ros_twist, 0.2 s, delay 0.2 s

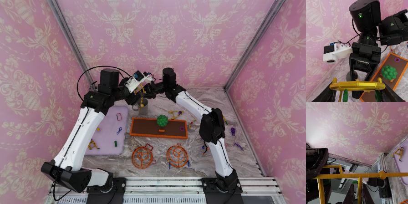R 367 133 338, -39 92 -1, 29 11 -95, 14. L 348 126 396, 65 -59 -48, -76 -58 -30, 66. Camera -120 58 882, 63 0 -78, 0 -100 0

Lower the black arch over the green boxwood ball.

right_twist: {linear: {x: 0.031, y: -0.056, z: 0.000}, angular: {x: -0.01, y: 0.01, z: 0.01}}
right_gripper: {position: 0.013}
left_twist: {linear: {x: 0.000, y: 0.000, z: 0.000}, angular: {x: 0.00, y: 0.00, z: 0.00}}
left_gripper: {position: 0.025}
